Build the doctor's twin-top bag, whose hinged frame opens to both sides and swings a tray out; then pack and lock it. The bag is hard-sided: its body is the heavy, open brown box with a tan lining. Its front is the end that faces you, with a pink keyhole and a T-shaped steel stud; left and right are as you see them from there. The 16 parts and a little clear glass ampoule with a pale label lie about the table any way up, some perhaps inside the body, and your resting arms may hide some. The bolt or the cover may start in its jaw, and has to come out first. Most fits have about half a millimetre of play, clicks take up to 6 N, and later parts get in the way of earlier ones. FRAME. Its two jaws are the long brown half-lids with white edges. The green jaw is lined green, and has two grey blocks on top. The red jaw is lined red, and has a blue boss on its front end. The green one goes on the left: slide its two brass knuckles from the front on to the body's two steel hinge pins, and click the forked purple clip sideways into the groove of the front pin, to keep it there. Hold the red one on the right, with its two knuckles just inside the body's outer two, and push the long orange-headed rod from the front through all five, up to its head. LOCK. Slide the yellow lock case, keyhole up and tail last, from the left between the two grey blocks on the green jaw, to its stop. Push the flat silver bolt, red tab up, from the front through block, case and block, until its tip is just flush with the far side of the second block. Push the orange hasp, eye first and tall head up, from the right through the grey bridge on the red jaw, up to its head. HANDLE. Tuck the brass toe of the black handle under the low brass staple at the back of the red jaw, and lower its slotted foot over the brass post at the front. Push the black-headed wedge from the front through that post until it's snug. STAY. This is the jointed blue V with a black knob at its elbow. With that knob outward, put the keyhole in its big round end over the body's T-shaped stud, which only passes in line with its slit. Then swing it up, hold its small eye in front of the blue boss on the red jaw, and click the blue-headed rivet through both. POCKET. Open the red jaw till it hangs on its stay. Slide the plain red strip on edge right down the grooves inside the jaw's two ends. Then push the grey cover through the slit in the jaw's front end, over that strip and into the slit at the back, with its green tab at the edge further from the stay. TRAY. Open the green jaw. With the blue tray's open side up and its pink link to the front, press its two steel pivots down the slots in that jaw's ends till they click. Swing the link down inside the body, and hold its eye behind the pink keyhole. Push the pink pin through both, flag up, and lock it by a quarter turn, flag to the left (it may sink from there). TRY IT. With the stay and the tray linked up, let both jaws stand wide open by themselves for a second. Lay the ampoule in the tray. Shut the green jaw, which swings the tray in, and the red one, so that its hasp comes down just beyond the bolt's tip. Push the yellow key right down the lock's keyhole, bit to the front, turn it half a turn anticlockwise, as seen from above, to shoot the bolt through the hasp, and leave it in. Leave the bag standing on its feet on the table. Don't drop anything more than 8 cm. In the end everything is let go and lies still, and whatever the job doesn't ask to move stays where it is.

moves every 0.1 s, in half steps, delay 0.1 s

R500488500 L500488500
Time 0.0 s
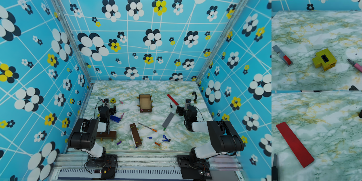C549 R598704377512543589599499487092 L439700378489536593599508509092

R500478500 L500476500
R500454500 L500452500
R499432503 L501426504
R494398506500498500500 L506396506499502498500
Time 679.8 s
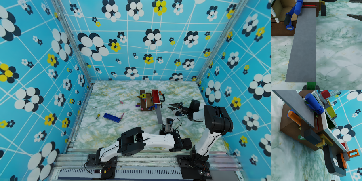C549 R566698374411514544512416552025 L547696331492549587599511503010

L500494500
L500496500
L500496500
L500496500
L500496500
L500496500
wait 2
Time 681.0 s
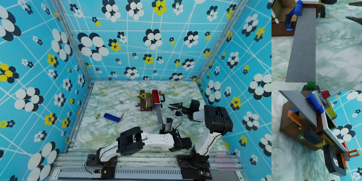C549 R566698374411514544512416552025 L547695331493550587600509503010

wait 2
L498502504
L498502508
L499500513
L500500514
L502500513
L500500512
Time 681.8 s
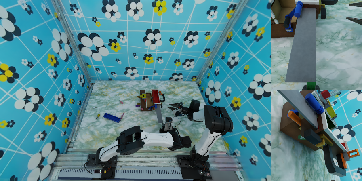C549 R566698374411514544512416552025 L547695333493550586600509503010

L500500514
L499502517
L499502517
L498502518
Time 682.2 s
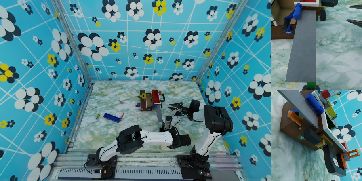C549 R566698374411514544512416552025 L547695335493550586600509503010

L498502518501500502491
L497502521
L498502518
L498502518503498501491
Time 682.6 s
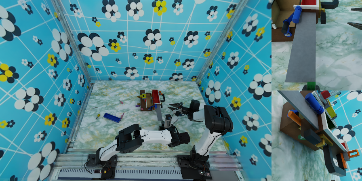C549 R566698374411514544512416552025 L547695337494550587600509502010

L496502519
L495502522
L494502520
L494502520504498502491
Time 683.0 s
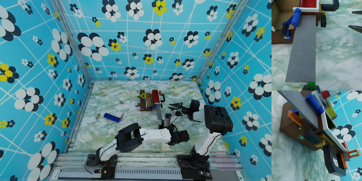C549 R566698374411514544512416552025 L547695340494549587600508503010

L493502522
L492502524
L493500522
L494500523
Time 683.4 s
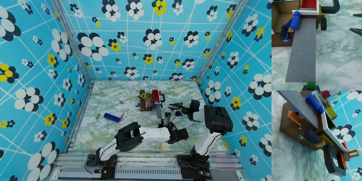C549 R566698374411514544512416552025 L546695342494549587600509503009

L494500523
L493500522
L493500522503496501492
L493500522
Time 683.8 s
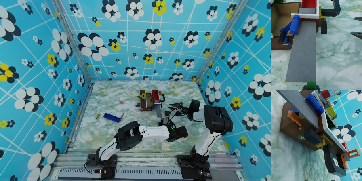C549 R566698374411514544512416552025 L546695345493549587600509503009

L493500522
L492500524
L493500526
L492500524
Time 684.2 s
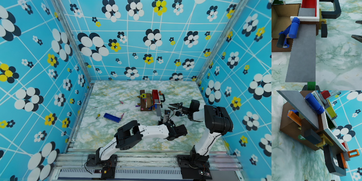C549 R566698374411514544512416552025 L546695347493549587600508503009

L492500524
L492500524
L492500524
L492500524
